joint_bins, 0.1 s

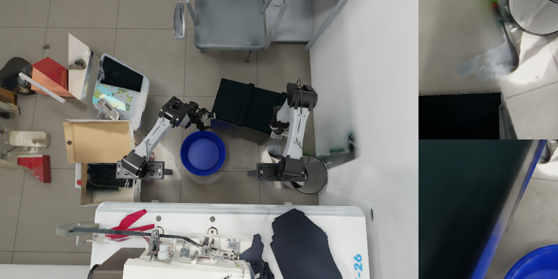R joints 151 196 101 41 39 39, -323 -6 353, -8 77 -63, 99 13 3, 89. L joints 172 168 57 19 26 102, -231 416 424, 8 43 -90, 95 -31 -7, 0. Camera 18 -6 1705, -16 0 -99, -2 100 0

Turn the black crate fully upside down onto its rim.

127 127 127 129 128 127 247 126 128 127 130 127 126 0
